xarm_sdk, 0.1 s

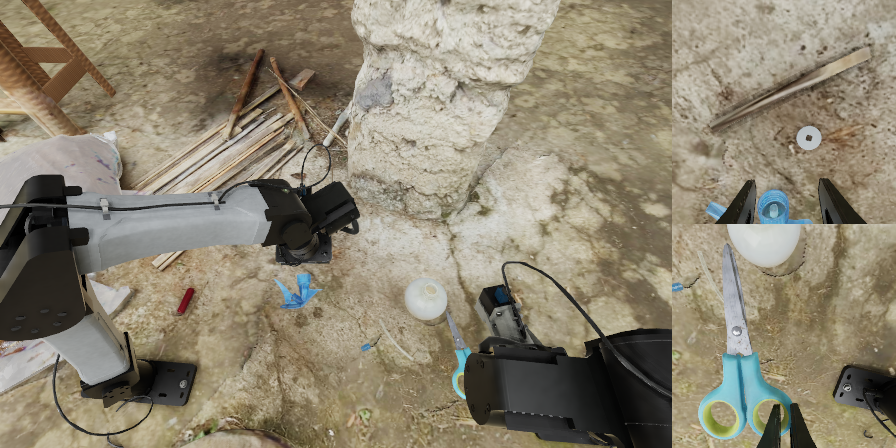R 36 -193 146, 20 4 -98, 26 -97 1, 8. L 259 109 60, 31 5 -95, 10 -99 -1, 45. Camera -24 8 622, 53 7 -84, 8 -100 -4
right.set_servo_cartesian([36.2, -193.4, 145.9, 179.5, -11.6, 15.3])
right.set_gripper_position(76)
left.set_servo_cartesian([258.8, 108.8, 60.0, -179.2, -18.3, 5.6])
left.set_gripper_position(416)

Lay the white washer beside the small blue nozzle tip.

right.set_servo_cartesian([36.2, -193.3, 145.9, 179.5, -11.6, 15.3])
right.set_gripper_position(0)
left.set_servo_cartesian([268.3, 93.9, 47.3, -179.2, -14.3, 1.2])
left.set_gripper_position(411)
